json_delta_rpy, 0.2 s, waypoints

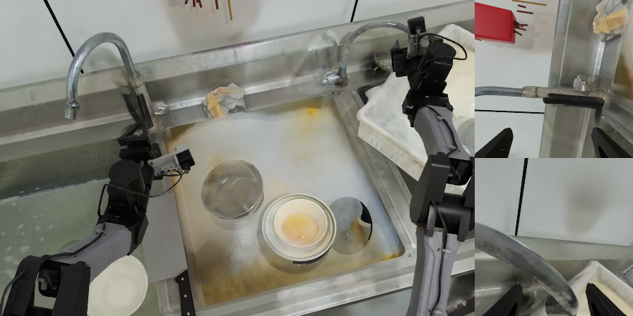R 677 -596 280, 93 -34 -11, -29 -90 33, 66. L 579 85 238, 96 -27 -9, -13 -13 -98, 83. Camera 6 -5 988, 53 -10 -84, -23 -97 -2

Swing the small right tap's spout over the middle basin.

{"right": {"position": {"x": 0.7, "y": -2.1, "z": -23.7}, "rotation": {"roll": -0.4, "pitch": 1.1, "yaw": -1.0}, "grip": 0.65}, "left": {"position": {"x": -0.1, "y": 0.1, "z": 0.1}, "rotation": {"roll": 0.0, "pitch": 0.1, "yaw": 0.0}, "grip": 0.91}}
